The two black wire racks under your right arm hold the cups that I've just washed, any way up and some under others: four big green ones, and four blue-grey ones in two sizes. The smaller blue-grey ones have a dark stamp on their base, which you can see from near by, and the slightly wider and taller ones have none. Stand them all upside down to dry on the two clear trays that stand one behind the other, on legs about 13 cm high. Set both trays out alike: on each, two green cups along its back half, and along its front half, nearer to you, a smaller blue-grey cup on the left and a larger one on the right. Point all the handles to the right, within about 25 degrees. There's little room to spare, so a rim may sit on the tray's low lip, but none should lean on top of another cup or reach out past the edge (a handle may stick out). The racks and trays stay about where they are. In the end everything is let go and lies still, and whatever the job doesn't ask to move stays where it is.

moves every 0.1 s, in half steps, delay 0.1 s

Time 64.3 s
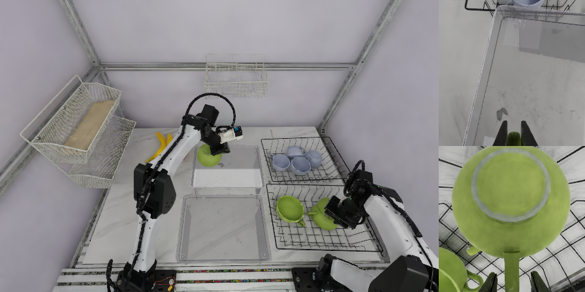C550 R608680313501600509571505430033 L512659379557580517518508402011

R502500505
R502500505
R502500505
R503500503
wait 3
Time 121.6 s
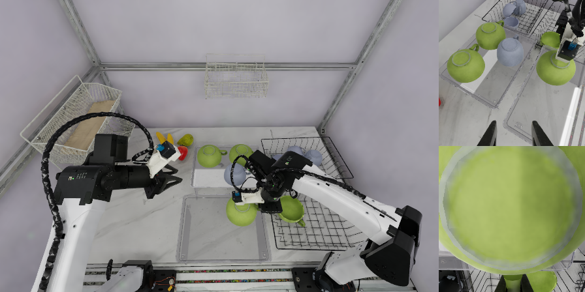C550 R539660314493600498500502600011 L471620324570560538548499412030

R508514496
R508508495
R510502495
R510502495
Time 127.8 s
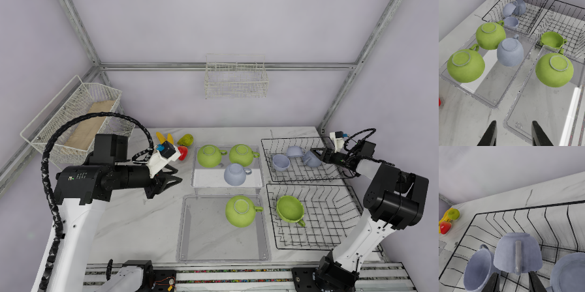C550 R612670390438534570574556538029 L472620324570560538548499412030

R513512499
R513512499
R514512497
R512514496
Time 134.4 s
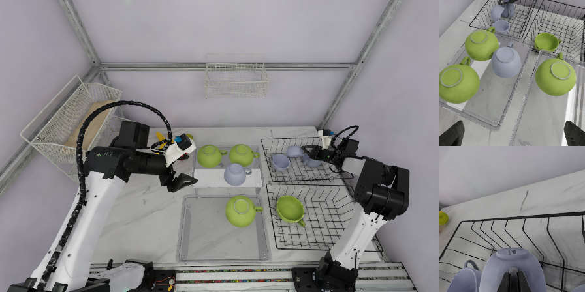C550 R606677400441537572576555534008 L482623333575560527535499406091

L559498558519526505500
L557496553518524504500
R499474497 L559500554518526504500
R498446499 L563502553518528504500
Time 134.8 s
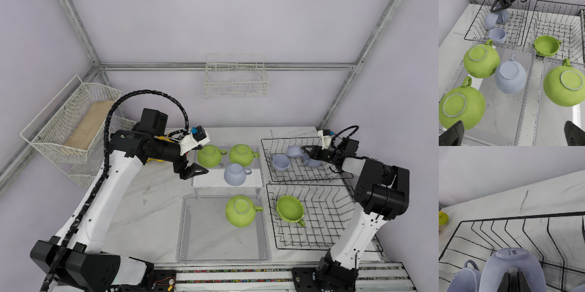C550 R606677400441537572576555534008 L490623342577560521523504403091

R499436497 L557500547516526504500
R493410495 L562506546514528503500
R488384491507496498493 L563508543511528504500
R488378493511494498493 L558504534509526503500
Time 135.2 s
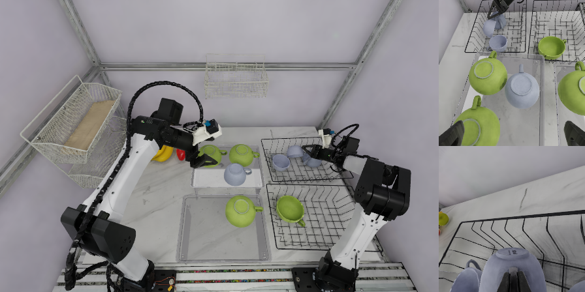C550 R606675399442540571576557531008 L499624352578561516511511401091

R475372487518492498493 L540506513506520502500
R462378475520488497493 L518506492499512502500
R455394471520486499493 L508500484499508502500
R444400462522482499493 L510496485500506500500
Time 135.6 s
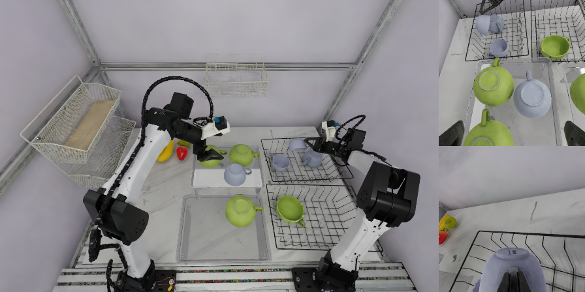C550 R604662399441537572577553535008 L504625357578561512504514401091

R436408453523480500493 L511498487500506500500
R431414449523478500493 L510500489498506499500
R427408449528476500493 L510500489498506499500
R424402451535474498493 L510500489
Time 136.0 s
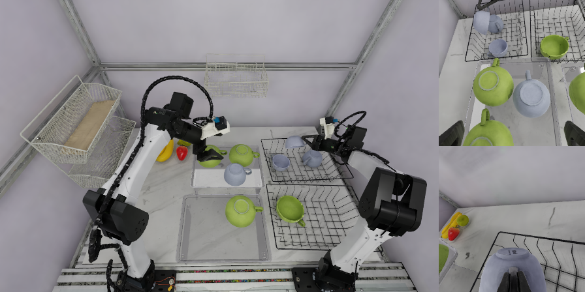C550 R595653395437534570575550543008 L504624357578562512503514401091

R427404449536474496493 L510502489
R426406447537474497493 L510502489
R424408446537474497493 L510502489
R425414444537474497493 L510502489
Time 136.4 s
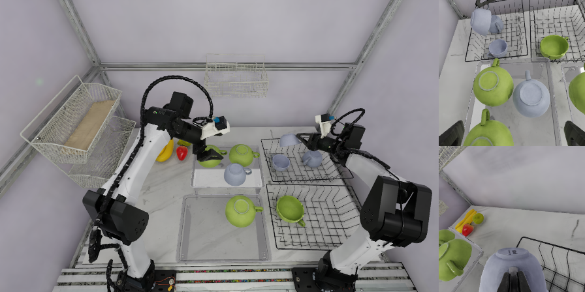C550 R585644390431527567571544555008 L504624356578562512503515401091

R423416444539474498493 L510502489
R423418442540474496493 L510502489
R425424442540474496493 L510502491
R425426442540474496493 L508502495
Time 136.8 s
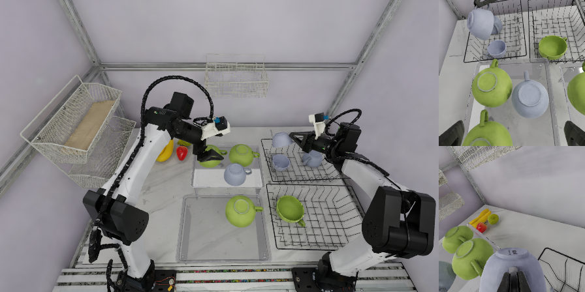C550 R573637383424519562564535568008 L504624356578561511502514401091

R424430440540474496493 L505502498
R426436441540476496493 L505502498
R425440438542476496493 L505502498
R425444438542476496493 L505502498
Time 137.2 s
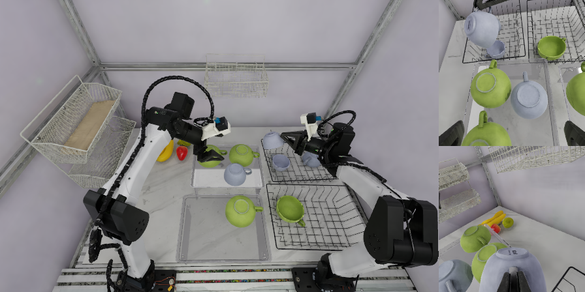C550 R562632378418513556557526578008 L504624355578561510502514401091

R430448440542476496493 L505502498
R429452439543476494493 L505500498
R429456438544478495493 L505502498
R433460439542480496493 L503502497
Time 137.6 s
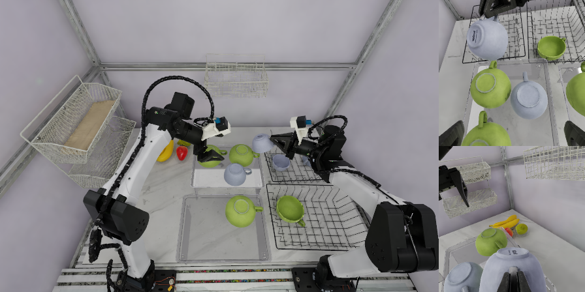C550 R548628370411507545546512588008 L505624355578561510502514401091

R431466438542480496493
R435468444544480497493
R440472448541482498493
R463472461534490500493
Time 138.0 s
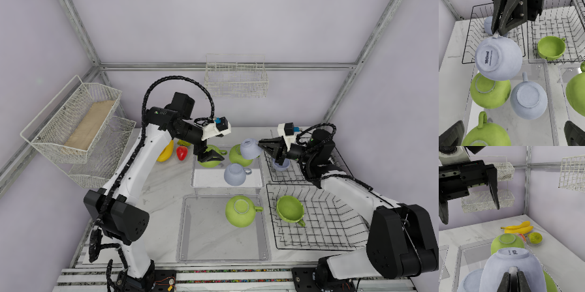C550 R536627362406503534534498594008 L505624355578561510501514401091

R471478468530492500493
R476484472528494500493
R474486471526494499493
R476490474523494500493
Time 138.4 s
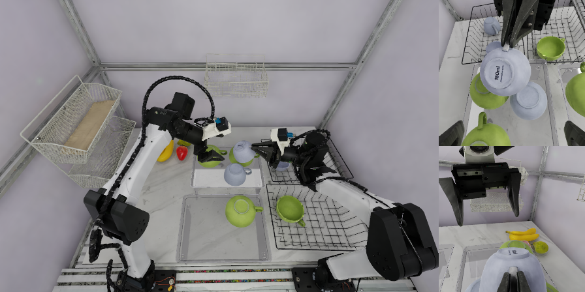C550 R530626358404501528528489595008 L505624355578561510501514401091

R482492479519496501493
R488492485517498500493
R490494488515500501493
R490496488515500501493
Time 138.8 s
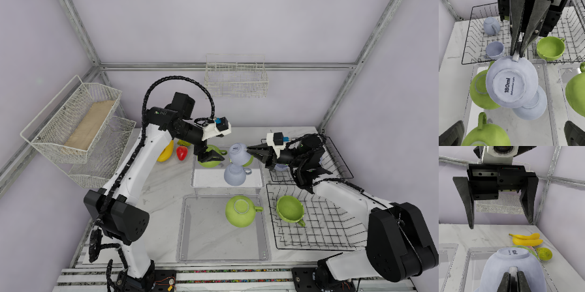C550 R526626354403500523523482596008 L505624355579561509501514401091

R489498490513500500493
R490498492513500500493
R497498497510502502493
R501498498508504501493
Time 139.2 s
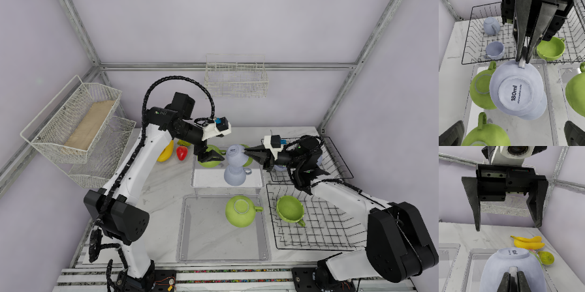C550 R524626352402499521521478595008 L505624355579561509501514401091

R504496500506504502493
R504496500506504502493
R504496500506504502493
R504498500504504501493
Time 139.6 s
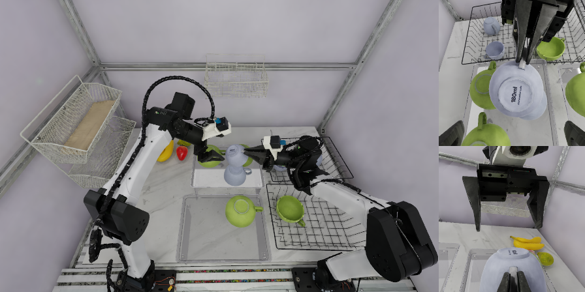C550 R523626352402499521521477595008 L505624355579561509501514401091

R504498500
R504498500
R504498500
R504498500
R504498500
R504496500
R503494499
